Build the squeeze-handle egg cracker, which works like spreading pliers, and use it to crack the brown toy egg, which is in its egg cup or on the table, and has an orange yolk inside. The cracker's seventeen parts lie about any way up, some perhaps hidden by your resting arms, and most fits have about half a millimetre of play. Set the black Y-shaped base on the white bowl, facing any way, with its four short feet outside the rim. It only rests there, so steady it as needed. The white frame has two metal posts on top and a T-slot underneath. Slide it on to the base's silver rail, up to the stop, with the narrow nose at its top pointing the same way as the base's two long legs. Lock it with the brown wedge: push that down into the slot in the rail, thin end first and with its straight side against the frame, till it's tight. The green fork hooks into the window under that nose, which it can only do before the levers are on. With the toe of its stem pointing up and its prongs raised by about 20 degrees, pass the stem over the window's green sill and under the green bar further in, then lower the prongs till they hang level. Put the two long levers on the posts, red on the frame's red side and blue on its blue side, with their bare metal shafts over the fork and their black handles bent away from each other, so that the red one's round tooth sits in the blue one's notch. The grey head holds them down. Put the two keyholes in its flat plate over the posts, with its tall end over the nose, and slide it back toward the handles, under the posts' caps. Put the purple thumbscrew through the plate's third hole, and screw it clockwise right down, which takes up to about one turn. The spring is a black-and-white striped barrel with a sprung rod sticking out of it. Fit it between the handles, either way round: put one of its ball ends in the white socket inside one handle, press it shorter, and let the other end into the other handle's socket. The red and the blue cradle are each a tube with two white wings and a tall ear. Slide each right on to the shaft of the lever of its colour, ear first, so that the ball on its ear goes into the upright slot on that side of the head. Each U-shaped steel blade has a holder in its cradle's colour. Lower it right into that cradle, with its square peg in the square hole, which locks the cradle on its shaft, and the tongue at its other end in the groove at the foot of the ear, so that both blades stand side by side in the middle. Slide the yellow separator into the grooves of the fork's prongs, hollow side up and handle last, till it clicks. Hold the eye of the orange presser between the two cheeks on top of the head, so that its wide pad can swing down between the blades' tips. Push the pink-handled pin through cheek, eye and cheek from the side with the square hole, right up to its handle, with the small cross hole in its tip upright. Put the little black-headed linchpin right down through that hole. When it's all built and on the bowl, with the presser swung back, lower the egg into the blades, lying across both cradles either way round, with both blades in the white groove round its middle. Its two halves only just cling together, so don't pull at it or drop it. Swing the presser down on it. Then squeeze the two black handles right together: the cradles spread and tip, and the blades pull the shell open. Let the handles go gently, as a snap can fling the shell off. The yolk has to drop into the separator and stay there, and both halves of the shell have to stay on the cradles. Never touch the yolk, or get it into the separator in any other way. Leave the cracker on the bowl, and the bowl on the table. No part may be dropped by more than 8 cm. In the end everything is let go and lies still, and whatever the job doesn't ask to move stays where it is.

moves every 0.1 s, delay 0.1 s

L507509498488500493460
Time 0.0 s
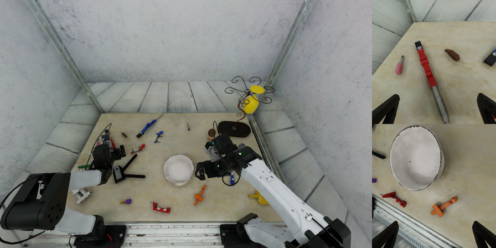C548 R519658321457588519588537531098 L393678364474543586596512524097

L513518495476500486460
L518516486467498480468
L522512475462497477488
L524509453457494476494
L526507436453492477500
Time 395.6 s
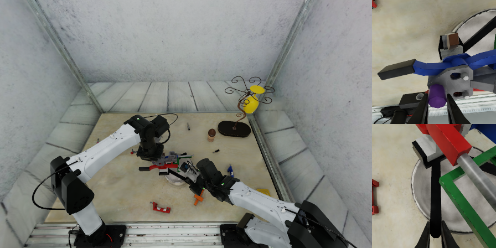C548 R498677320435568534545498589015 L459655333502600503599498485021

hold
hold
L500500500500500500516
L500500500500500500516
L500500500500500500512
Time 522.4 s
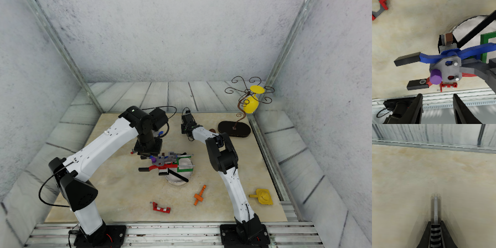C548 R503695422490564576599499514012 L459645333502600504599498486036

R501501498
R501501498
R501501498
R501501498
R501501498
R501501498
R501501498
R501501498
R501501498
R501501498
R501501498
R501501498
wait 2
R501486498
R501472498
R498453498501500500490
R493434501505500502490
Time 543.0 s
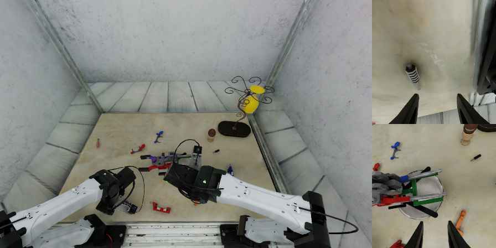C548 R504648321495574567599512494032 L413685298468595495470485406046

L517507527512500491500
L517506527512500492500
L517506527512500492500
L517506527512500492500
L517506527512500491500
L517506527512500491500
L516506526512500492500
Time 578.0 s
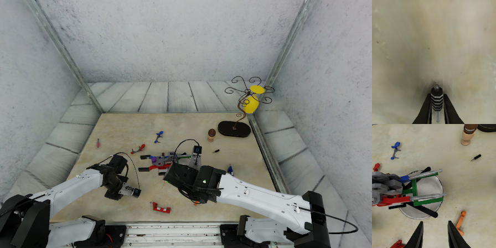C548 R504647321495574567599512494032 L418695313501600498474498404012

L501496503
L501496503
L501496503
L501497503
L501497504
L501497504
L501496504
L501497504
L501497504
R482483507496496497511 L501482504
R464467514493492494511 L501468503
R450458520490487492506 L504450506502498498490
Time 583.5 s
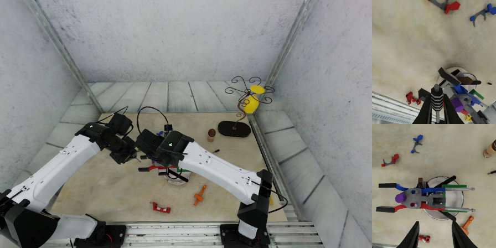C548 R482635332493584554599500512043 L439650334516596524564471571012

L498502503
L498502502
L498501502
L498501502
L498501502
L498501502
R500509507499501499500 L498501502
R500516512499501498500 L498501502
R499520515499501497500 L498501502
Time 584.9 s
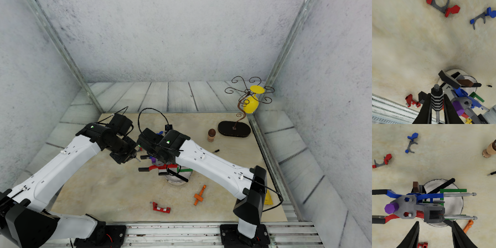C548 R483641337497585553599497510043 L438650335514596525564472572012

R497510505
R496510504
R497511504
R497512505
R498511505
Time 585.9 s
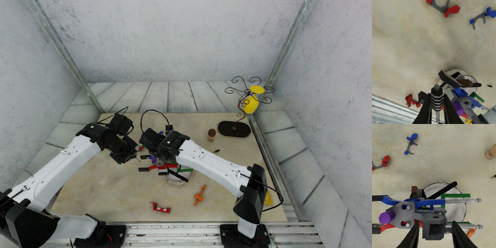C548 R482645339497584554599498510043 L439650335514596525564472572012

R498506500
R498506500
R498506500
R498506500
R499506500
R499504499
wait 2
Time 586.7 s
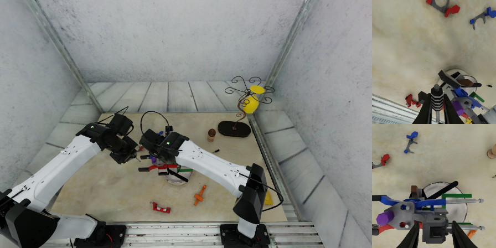C548 R482646339497585553599497510043 L439650335514596525564472572012

hold
R500500499500500500460
R500500500500500500460
R501500500500500500474
R500500500500501500474
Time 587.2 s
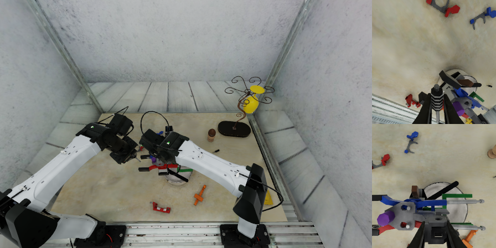C548 R482647339496585553599498511027 L439650335514596525564472572012

R500500500500500500474
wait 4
L501507501
L502512502
L502517501
L500516499
L500515498
L500513499
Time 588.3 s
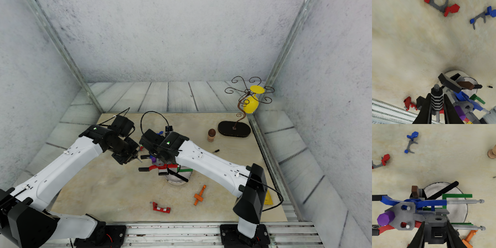C548 R482647339496584553599498511027 L439653336515595526564471571012

L500515498
L499515497
L499515497
L499514497
L499511497
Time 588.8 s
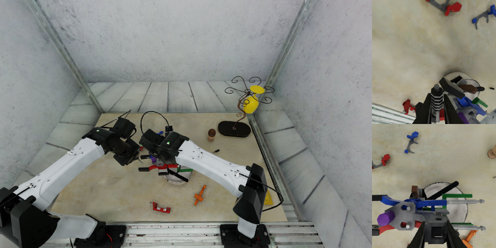C548 R482647339496584553599498511027 L440656336515595526564471571012

L499508497
L499507496
L498507496
L498507495
L498506495
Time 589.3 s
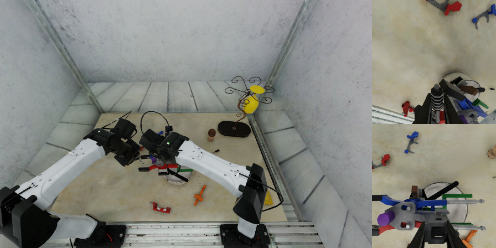C548 R482647339496584553599498511027 L440657336515595527564470571012

L497506495
L497506495
L497506495
L497506495
L497506495
L498505496
L499502498
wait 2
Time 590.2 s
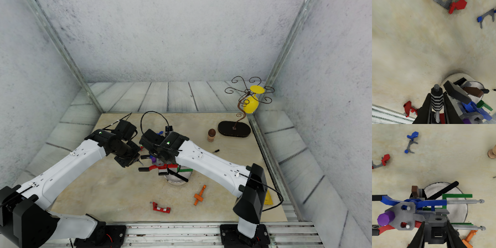C548 R482647339496584553599498511027 L440659335514596525564472571012

hold
L501502498500501499490
L502504497
L502504497
L504503498500502498490
L505503498500502498490
L505502498500502497490
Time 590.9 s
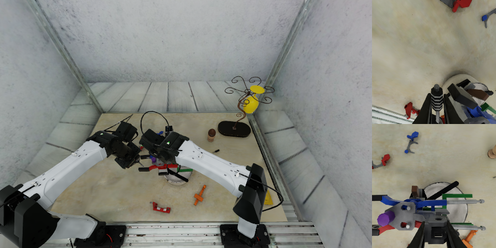C548 R482647339496584553599498511027 L440661334514596524564473572012

L505501498500501497490
L504499498
L504497498
L504497498
L504497498
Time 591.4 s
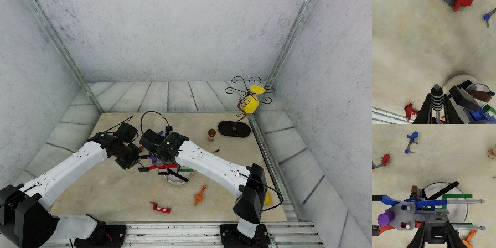C548 R482647340496584553599498511027 L440663334514596524564473572012

L504497498
L504497498
L504497498
L504497498
L504497498
L503498499
L502499499
hold
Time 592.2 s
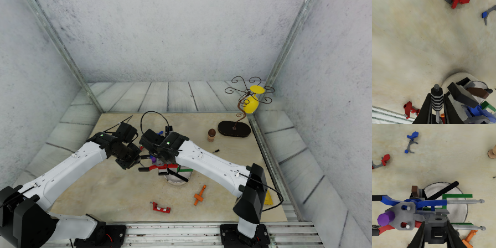C548 R482647340496584553599498511027 L440662334516596524564471571012

hold
L504500499500502500490
L507500498500503500490
L509500498500504500490
L507500499500503500490
L504500501
L502500502
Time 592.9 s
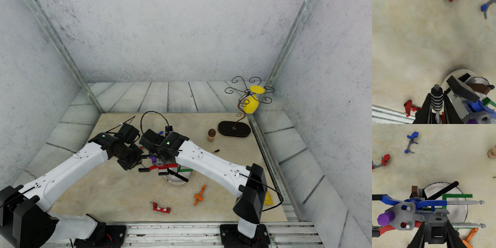C548 R482647340496584553599498511027 L443662333517596523566471569012

L501500502
L501500502
L501500502
L501500502
L501500502
L501500502
L501500502
L501500502
L501500502
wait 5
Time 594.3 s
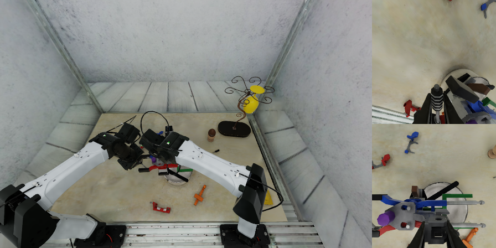C548 R482647340496584553599498511027 L443662333517596523567471569012

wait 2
L500502500
L500504500499501499490
L500504499
L499504499
L499504498
L498504498
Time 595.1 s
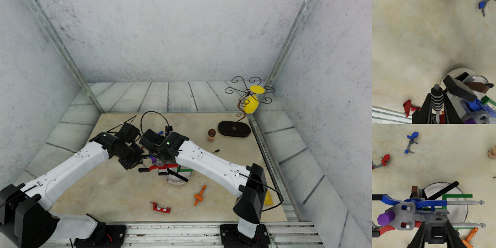C548 R482647340496584553599498511027 L444662334518595523567470568012

L498504498
L498504498
L498504498
L498504498
L497504498
L497504498
L498504498
L498504498
L498504498
L498504498
L498504498
L498504498
L498503498
L499503497
L499503497
L498503498
L498503498
L498503497
L498503498
L498503498
L499503498
L497505497499499501490
L496507496
L496506496
L497504498
L497501499
L497501498
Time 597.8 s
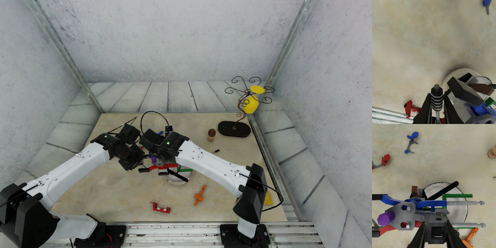C548 R482647340496584553599498511027 L444664333518596522568471568012

L497501498
L497500498
L497500498
L497500498
L497500498
L497500498
L497500498
L497500498
L497499499
L497499499
L497499498
L498499498
L498498499
L498498499
L498498499
L498498499
L498498499
L498498499
L498498499
L498498499
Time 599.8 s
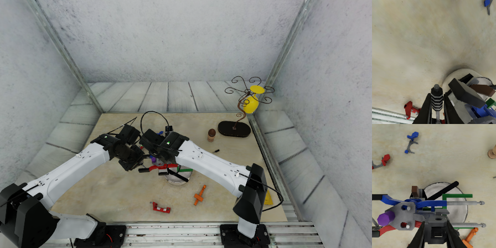C548 R482646340496584553599498511027 L443664333518596522568471568012

hold
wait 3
L502498498
L504495497499501500490
L506496495499502500490
L507496493499503500490
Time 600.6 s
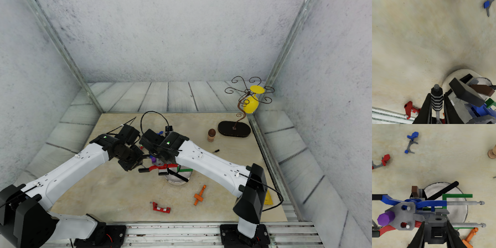C548 R482646340496584553599498511027 L443664333518596523567471568012

L507496493499503500490
L507496493499503500490
L507497493499503499490
L507497493498503499490
L507497493498503498490
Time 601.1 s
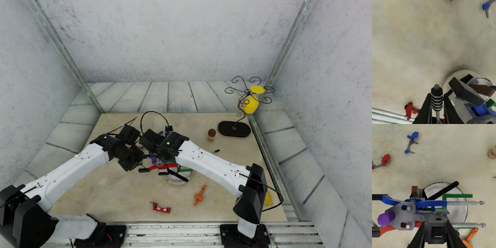C548 R482646340496584553599498511027 L443663333516596524568472568012

L507498493498503498490
L507497493498503498490
L507498493498503498490
L507498493498503498490
L507498493498503499490
L507498493498503499490
L507498493498503498490
L507498493498503498490
L507498493498503498490
L507498493498503498490
L507499493498503498490
L507499493498503498490
L507499493498503499490
L506499494498503499490
L506499493497503499490
L507499493497503498490
L507499493497503498490
L507499493497503498490
L506499494498503499490
L506499494498502499490
L506499494497503499490
L509499492497503498490
L511499490497504498490
L513499489497505498490
L514499488497505498490
L512499489497504498490
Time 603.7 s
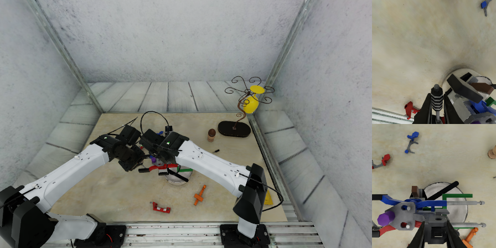C548 R482646339496584553599498511027 L444663332516596524569471567012

L509499491497503498490
L507500492497503498490
L507500492497503498490
L507500492497503498490
L507500492497503498490
L507500492497503498490
L507500493497502498490
L507500493497502498490
L507500493497502498490
L506500493497502498490
L506500493497503498490
L506499494498502498490
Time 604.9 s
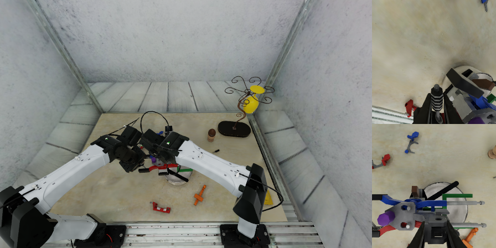C548 R482646339496584553599498511027 L445663331517596524569471566012

L505499494498502498490
L505500494498502498490
L505500494498502498490
L505500494498502498490
L505500494498502498490
L505500494498502498490
L505500494498502498490
L504500495498502498490
L503500495498501499490
L502500496
L502500496
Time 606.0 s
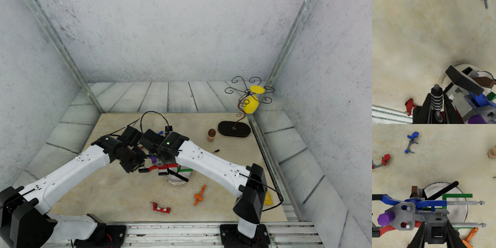C548 R482646339496584553599498511027 L446663330518596523570471565012

L502500497
L502500497
L503500498498506499490
L504501498498512499490
L506501499498518499490
L506501500498521500490
L505501500498522500490
L505502500497522500490
L506502499497522500490
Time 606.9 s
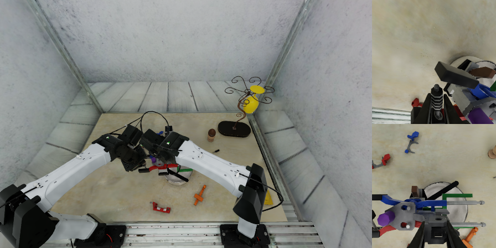C548 R482646339496585553599498511027 L447662331522595521581470550012

L506502499497523500490
L506502498497523500490
L505502498497523500490
L505502498497522500490
L505502498497522500490
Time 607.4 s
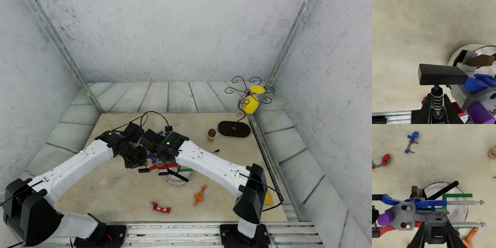C548 R482646339496585553599498511027 L449662332526595515592471528012

L505503497496522500490
L505503497496522500490
L503503497496516500490
L501503497496510500490
L500503496496505500490
